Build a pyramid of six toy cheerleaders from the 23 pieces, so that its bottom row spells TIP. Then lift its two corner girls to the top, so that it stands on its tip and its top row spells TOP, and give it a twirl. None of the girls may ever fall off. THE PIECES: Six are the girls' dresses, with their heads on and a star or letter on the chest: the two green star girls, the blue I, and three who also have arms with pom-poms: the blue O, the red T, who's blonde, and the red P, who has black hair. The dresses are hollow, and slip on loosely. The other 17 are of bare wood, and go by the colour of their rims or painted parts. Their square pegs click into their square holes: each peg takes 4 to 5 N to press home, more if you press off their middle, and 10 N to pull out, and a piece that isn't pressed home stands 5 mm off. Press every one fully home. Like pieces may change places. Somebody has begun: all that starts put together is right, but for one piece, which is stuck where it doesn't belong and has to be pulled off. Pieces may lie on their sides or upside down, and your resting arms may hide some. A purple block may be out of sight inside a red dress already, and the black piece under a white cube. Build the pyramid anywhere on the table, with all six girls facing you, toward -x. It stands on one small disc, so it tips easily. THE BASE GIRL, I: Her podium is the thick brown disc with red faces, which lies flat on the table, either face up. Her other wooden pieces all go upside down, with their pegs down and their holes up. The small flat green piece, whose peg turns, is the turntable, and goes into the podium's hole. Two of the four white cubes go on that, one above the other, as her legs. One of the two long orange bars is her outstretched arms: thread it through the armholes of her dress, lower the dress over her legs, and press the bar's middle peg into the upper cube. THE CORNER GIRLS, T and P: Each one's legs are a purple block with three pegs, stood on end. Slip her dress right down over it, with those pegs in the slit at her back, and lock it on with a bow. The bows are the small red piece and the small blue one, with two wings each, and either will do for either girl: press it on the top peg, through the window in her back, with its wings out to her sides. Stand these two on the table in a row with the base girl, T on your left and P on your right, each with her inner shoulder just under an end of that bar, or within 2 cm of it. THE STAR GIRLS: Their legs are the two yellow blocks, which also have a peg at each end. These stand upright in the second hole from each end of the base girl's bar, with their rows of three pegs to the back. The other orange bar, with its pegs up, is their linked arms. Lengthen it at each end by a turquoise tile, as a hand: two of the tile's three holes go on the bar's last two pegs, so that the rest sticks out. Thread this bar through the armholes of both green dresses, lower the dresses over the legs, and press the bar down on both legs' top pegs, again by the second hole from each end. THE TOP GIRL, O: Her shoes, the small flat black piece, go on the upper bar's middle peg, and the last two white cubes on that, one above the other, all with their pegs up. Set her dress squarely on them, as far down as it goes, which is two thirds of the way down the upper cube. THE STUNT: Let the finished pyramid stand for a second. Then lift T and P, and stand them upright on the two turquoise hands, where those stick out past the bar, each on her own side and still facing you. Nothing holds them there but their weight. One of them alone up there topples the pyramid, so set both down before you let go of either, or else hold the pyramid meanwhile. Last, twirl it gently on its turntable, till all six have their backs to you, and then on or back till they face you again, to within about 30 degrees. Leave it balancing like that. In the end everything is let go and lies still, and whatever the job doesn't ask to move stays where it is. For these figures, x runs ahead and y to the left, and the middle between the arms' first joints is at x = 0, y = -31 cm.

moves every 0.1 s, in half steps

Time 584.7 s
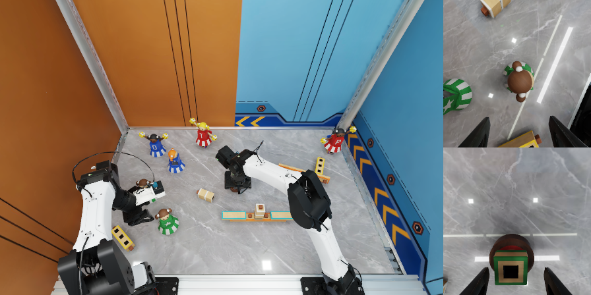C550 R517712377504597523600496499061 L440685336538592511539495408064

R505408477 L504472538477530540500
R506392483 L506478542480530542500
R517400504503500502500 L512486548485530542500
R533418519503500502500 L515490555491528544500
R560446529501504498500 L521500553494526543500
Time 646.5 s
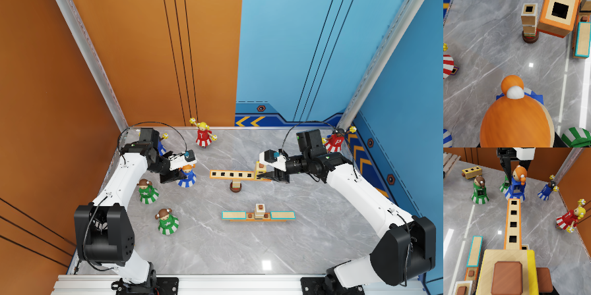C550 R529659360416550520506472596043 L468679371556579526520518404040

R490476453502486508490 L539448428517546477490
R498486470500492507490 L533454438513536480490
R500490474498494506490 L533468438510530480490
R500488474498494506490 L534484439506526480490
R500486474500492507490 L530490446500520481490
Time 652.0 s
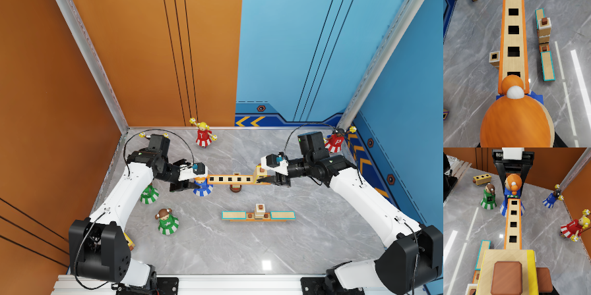C550 R529656355414548516502471596043 L483673358571569516500523403040

L507500519507496504490
L507500519506496506490
L509500515507498504490
L512500515505498503490
R497498501 L515500514506500502490
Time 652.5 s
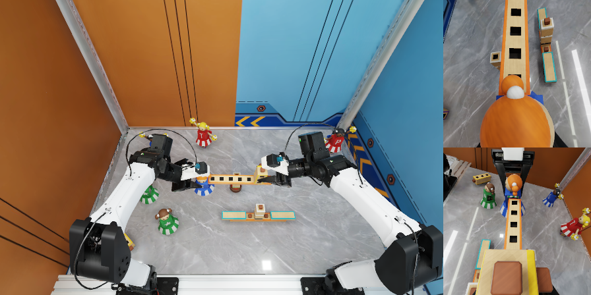C550 R529656356414548516503472596043 L484673358569570517501523403040

R496498500 L517498511506502502490
R496498500 L515498510506502502490
R496498500 L515498510507504500490
R496496500 L513496509507504500490
R494496498 L513496509507504500490
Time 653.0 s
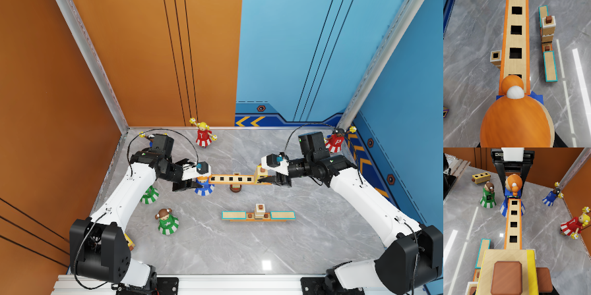C550 R530657356414548517503472596043 L484674359568571518502523403040

R494496498 L513496509507504500490
R494496498 L513496509507504500490
R494496498 L513496509507504497490
R494496498 L513494509507504497490
R494496498 L513494509507504497490
R496496500 L513494509507504497490
R496496500 L513494509507504497490
R496496500 L513494509507506497490
R496496500 L513496509507506497490
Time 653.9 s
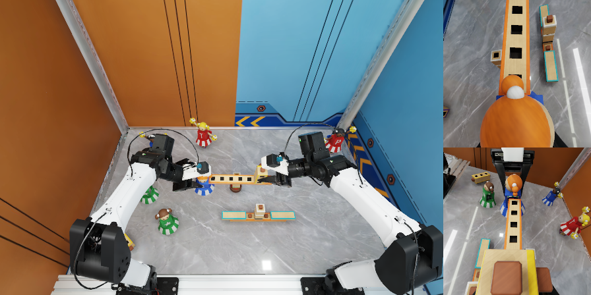C550 R530657356414548517503472596043 L485674359568571518502523403040

R494496498 L513494506506504499490
R494496498 L513494506506504499490
R494496498 L513494506506504499490
R494496498 L513494506505506496490
R494496498 L513494506505506496490
R494496498 L511494505505506496490
R495496497 L505494503505506496490
R494496498 L499496502505508496490
R494496498 L494496501505508496490
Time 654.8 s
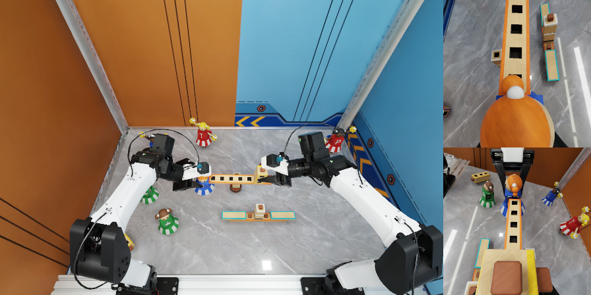C550 R529657356414549517503471596043 L484674359568571519502524403040

R495496497 L489496502505508496490
R497496498 L489498502502506497490
L486498503
L485500505
L484500506499500497490
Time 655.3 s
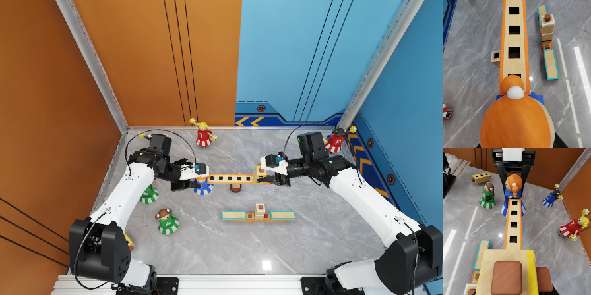C550 R529656356414548517502470595043 L483673359569570518499526403040

L486500508
L487502509
R507504504 L487504509
R508504505 L487504509
R507504504 L487504509
R507504504 L487504509
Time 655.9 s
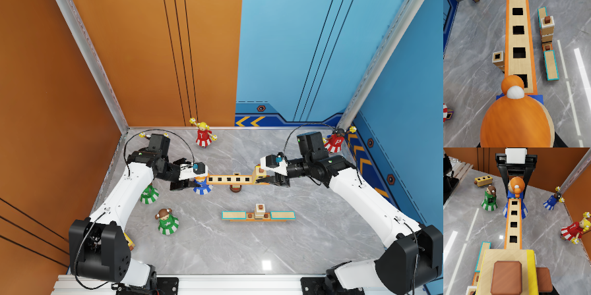C550 R528656355413547515501471596043 L483673359570569518500526403040

R507504504 L490504508
R507504507 L494502506
R507504507 L496498502
R506504506 L497498501
R506504506
R506504506
R506504506
R504504505
R505504503
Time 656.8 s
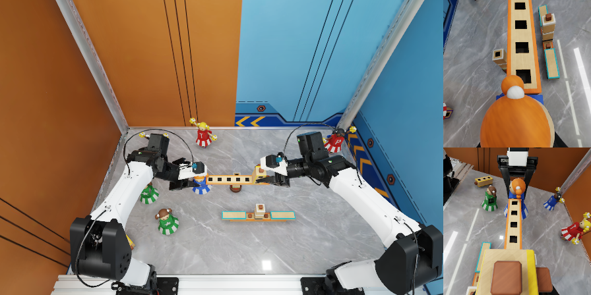C550 R528656355413546515501471596043 L482673360570569518500525403040

R505504503
R506504506
R504504505
R505504503
R505504503
R506504506
R504504505
R505504503
R505504503
R504504505
R505504503 L493502503
R505504503 L486502503501498503490
R506504506 L489502502
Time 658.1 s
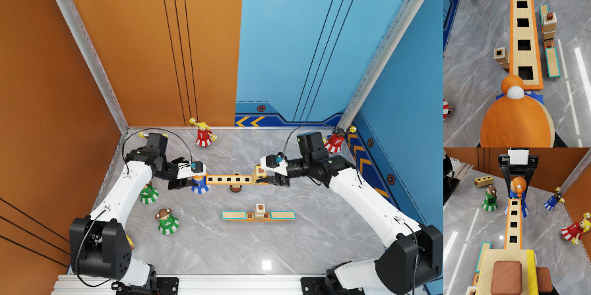C550 R528656355413546515501471596043 L481673360570569519500526403040

R505504503 L493502500
R504504505
R505504503
R505504503
R505504503
R505504503
R504504505
R505504503
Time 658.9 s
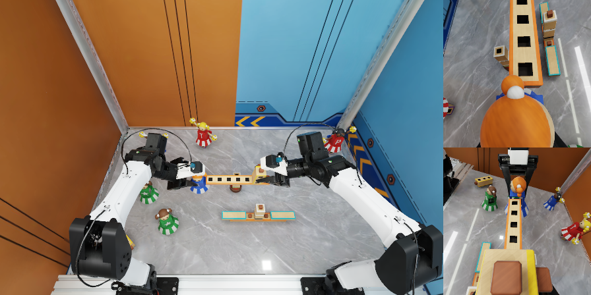C550 R528656355413546515501471596043 L480673360569570519500526403040

R505504503
R505504503
R505504503
R505504503
R504504505
R504504505
R502502504
R502502504
R502502504
R502502504
R502502504
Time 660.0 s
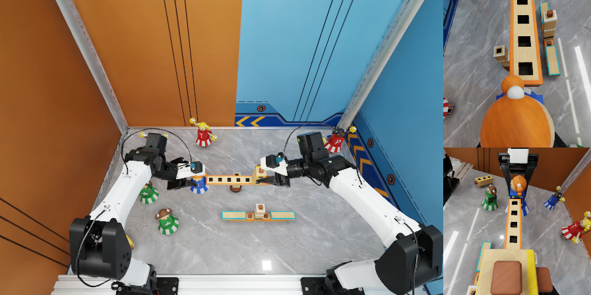C550 R528656355413547515501471596043 L480673360569570519500526403040

R502502504
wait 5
L504502498
L509504494
L508504495
L508504495
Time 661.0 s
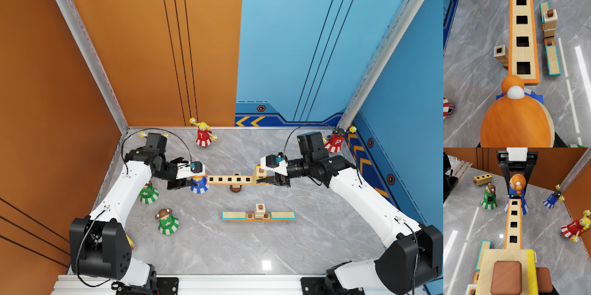C550 R528656355413548516502471596043 L480673360569570519500526403040

L505504496
L505504496
L505504496
L505504496
L504504493
L504504493
L504504493
L504504493
L504504493
L504504493
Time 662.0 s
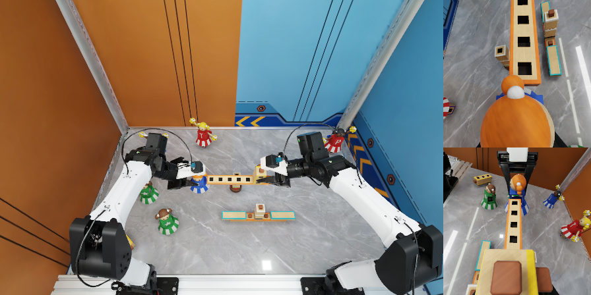C550 R528656355413548516502471596043 L480674361569570519501526403040

L504504493
L500500496
hold
L500496500
L500496500
L500496500
L498496499
L499496497
L499496497
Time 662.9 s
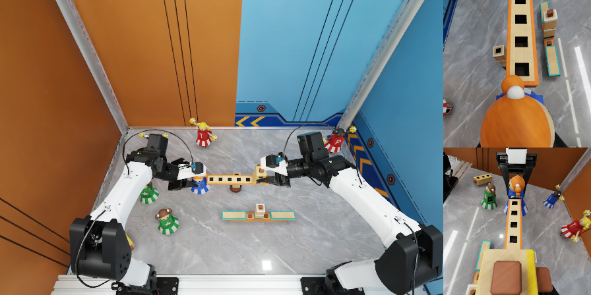C550 R528656355413548516502471596043 L481674360569570519501525403040

hold
hold
hold
hold
hold
hold
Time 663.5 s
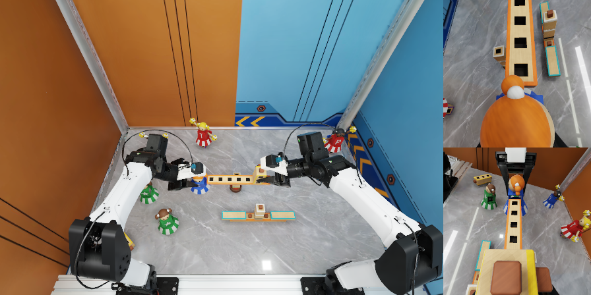C550 R528656355413548516502471596043 L481674360569570519501526403040

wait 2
L503500502
L508500503
L510500504
L512500503
L511500505
L512500503
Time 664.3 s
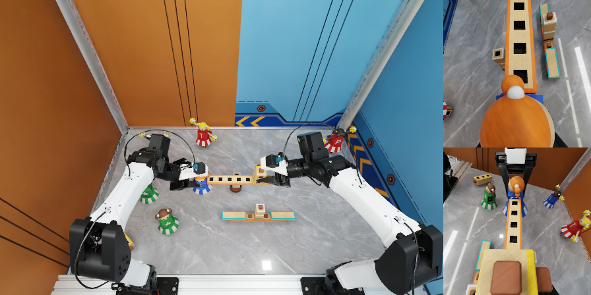C550 R528656355413548516502471596043 L483674360569570519500526403040

L512500503
L512500503
L511500505
L511500505498498499490
L512500503498500499490
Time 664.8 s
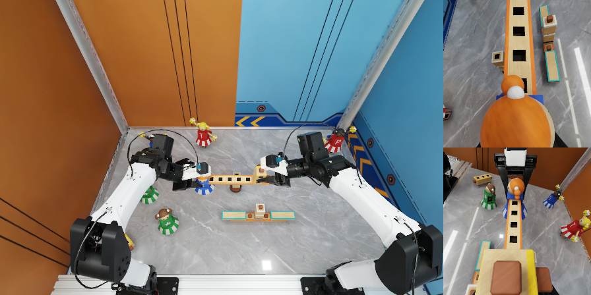C550 R528656355413548516502471596043 L485674359569570518501525403040

L513500501
L510500504
L505500503
L501500506
L501500506
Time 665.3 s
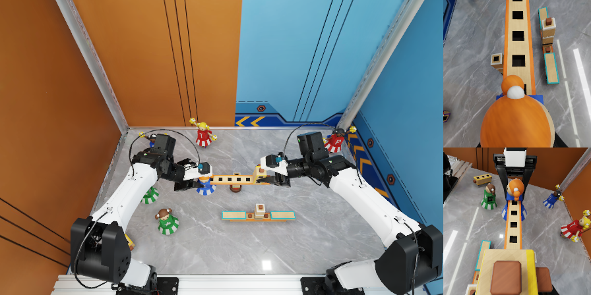C550 R528656355413548516502471596043 L486674359569570518500524403040

L501500506
L501500506
L501502506
L501502506
L501502506
L502502504
L501502503
L501502503
L501502503
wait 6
L507500504
L514500504500498500490
L518498505
L519496503
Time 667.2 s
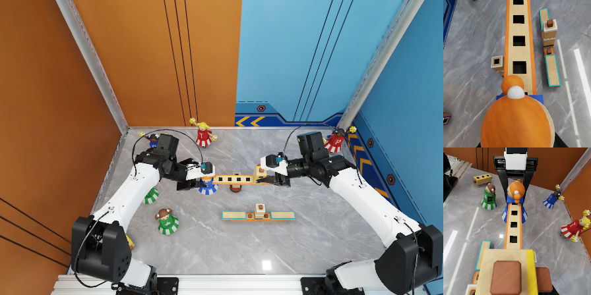C550 R528656355413548516502471596043 L488674360569570518500525403040

L523496505
L527496506501496498490
L532496506
L533498507
L538500508
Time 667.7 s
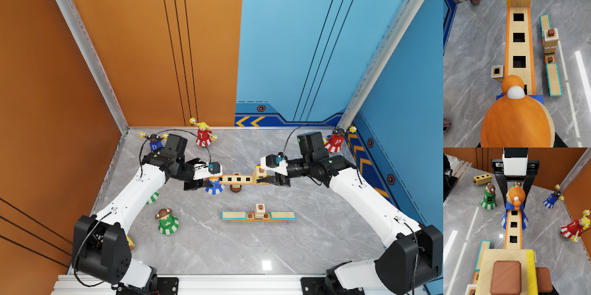C550 R528656355414548516502471596043 L495673359570569519500525403040

L540502509
L542502508
L541500510500494500490
L541496510503494499490
L543494511
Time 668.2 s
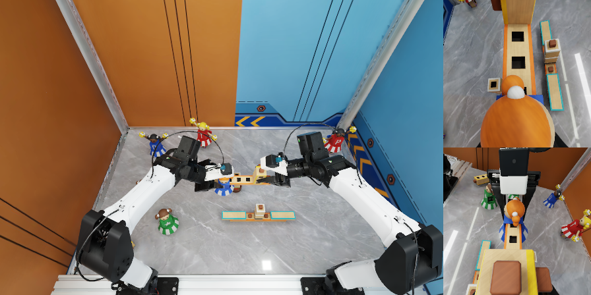C550 R528656355414548516502471596043 L504674359569570518501525403040

L543494511
L543494511
L530492512
R499496502 L526490512
R499496502 L521492511
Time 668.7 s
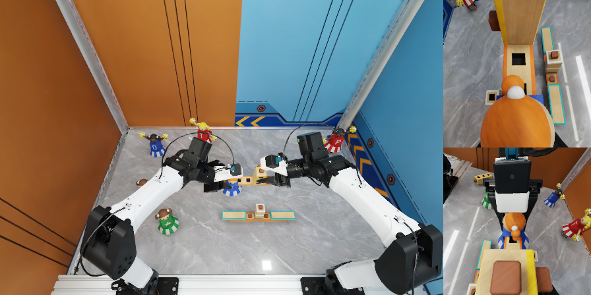C550 R529657355414548515502472596043 L511675359569570519501525403040

R499494502 L522490510
R499496502 L522492510503498499490
R499496502 L515492510
R499496502 L516494508502500501490
R499496502 L516494505502502501490
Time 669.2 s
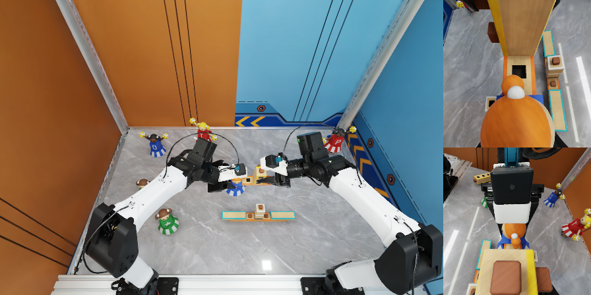C550 R529657355414548516502472596043 L514675359569570519502525403040

R497496501 L519496503
R498496499 L512496503
R498496499 L508496503
R499496502 L505496503
R500496500 L505496503
R500496500 L505496503
R498496499 L505496503
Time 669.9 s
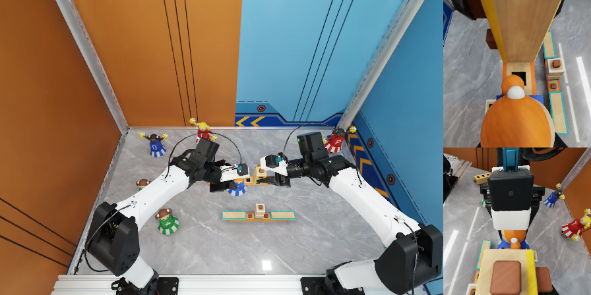C550 R529657355414548516502472596043 L515675359569570519501525403040

R498496499 L505496503
R498496499 L502496504
hold
hold
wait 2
L497500501500500500532
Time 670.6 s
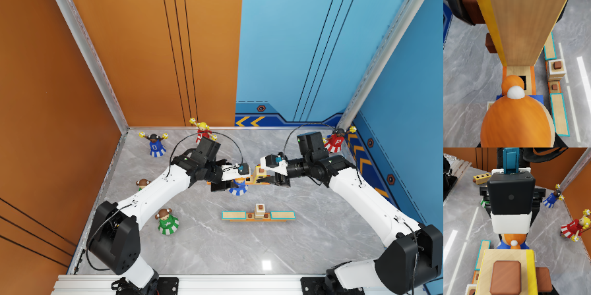C550 R528656355414548516502471596043 L516674359569570519500525403040

L498500499500500500532
L498502496497502501528
L495504492
L483494486496504502500
L469482478495506504500
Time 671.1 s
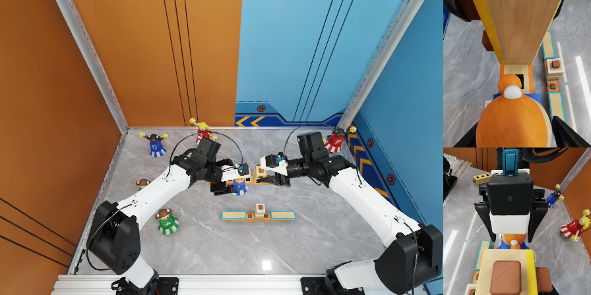C550 R528656355414548516502471596043 L515675358568571517500524403070

L461468475496506502500
L454454475
L452444474500506496500
L454440471500506496500
L459436479504504493500
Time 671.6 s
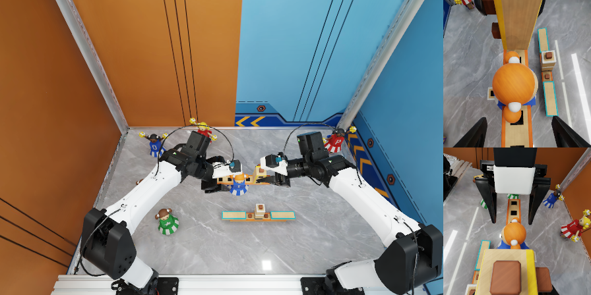C550 R528656355414548516502471596043 L508669357567573516500522402070

L460438484507502493500
L473454487506504494500
L484468485505504496500
L494482484502506497500
L495486485502506497500
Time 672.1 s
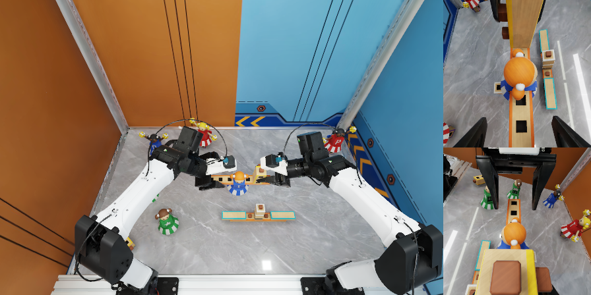C550 R528656355414548516502471596043 L504663357567572518501524403070

L497486486503504495500
L498484489503504495500
L498484489503504495500
L498484489503504495500
L498484489503504495500
L498484489503504495500
L498486489503504495500
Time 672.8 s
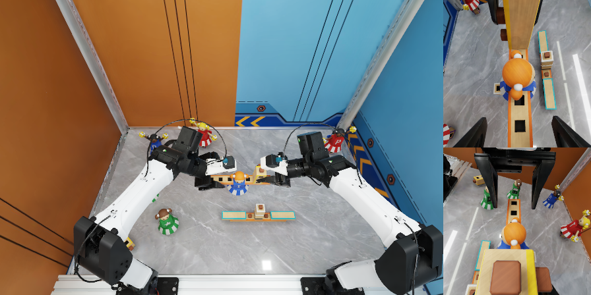C550 R528656355414548516502471596043 L504663357568571518500524403070

L496490491
L496500495
L498506496
L498508499
L498508499
L498508499
L498508499
L498508499
L498508499
L498508499
L498508499
L498508499
L498508499
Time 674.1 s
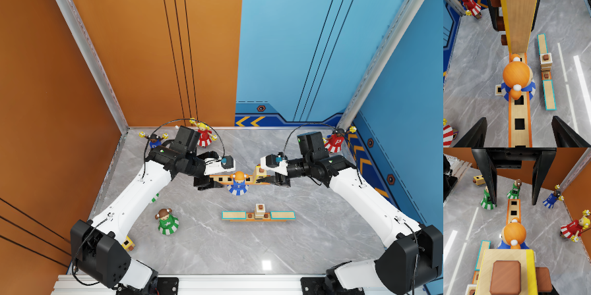C550 R528656355414548516502471596043 L504661356570569519500526403070

L499508497
L499506497
hold
hold
hold
L475496487488490504493
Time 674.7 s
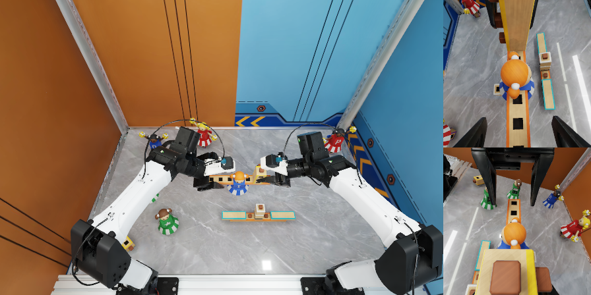C550 R528656355414548516502471596043 L503662355569570518500525403069

L448490474477480509493
L446486473477480509495
L437470472479474508500
L432460473480470509500
L431460478482468510500
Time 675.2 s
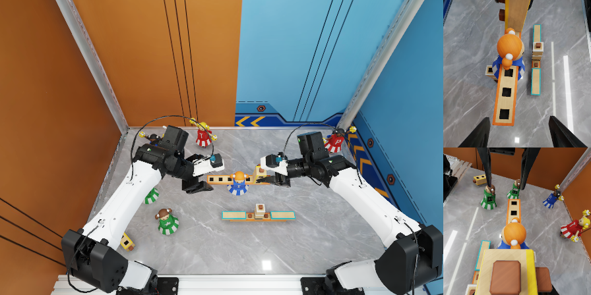C550 R528656355414548516502471596043 L492659351564575516512512401064

L422464481479460510500
L414474486476454511500
L408486491474448512500
L410494492475446513500
L418506495474448512500
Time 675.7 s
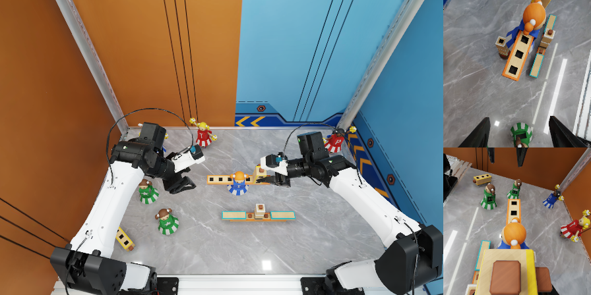C550 R528656355414548516502471596043 L476656350555580522539499408064

L420514499474446512500
L422522500474446512500
L423530498474446512500
L424536492471446512500
L426538486471448512500
